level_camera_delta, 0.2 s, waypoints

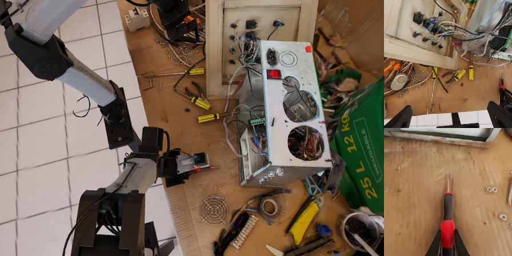R 2 801 165, 66 75 10, 14 2 -99, 15. L -6 497 454, 46 88 11, 25 0 -97, 95. Camera 817, 0 94 35, 100 0 0

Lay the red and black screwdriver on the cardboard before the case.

R501496515507501496485
